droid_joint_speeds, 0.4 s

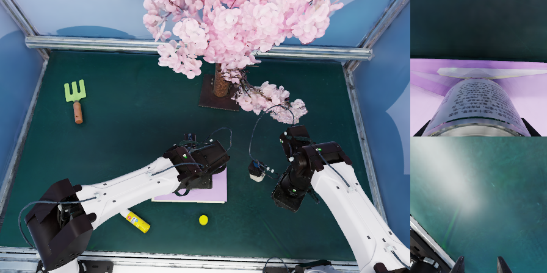R joints 14 83 62 -76 -5 -46, 202 -243 111, -12 6 -99, 84 -52 -13, 31. L joints -53 113 84 -54 -12 -56, 266 4 58, 24 2 -97, 5 -100 0, 73. Camera 41 -32 843, 42 0 -91, 4 -100 2

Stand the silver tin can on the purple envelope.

[0.00, 0.00, 0.00, 0.00, 0.00, 0.00, 0.68, -0.01, 0.02, 0.03, -0.04, -0.01, 0.00, 0.00]
